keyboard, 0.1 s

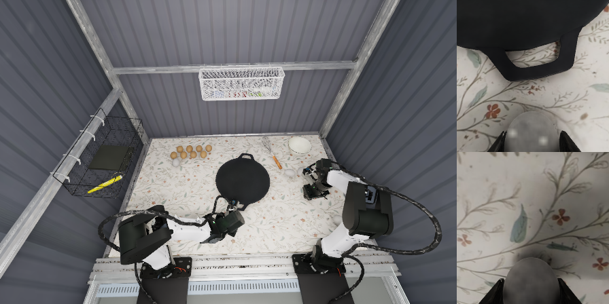R 389 863 434, -3 99 15, 98 0 22, 45. L -4 867 317, 25 80 55, 91 1 -42, 46. Camera 890, -1 77 64, 100 2 0

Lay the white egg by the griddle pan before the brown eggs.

R> x6 L> a1 x7
